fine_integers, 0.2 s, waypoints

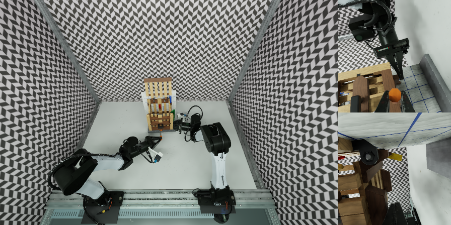R 417 -51 115, 22 97 -6, -10 -3 -99, 0. L 289 5 145, 56 -80 -20, 2 25 -97, 12. Camera -113 -59 887, 63 1 -77, 0 -100 -1
41688,-5120,11453,-16080,2517,-980,0,28943,461,14453,-4774,20679,-16100,1223

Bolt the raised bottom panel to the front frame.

41701,-5101,11742,-16027,2294,-1009,0,29555,363,13503,-4517,21033,-16047,0
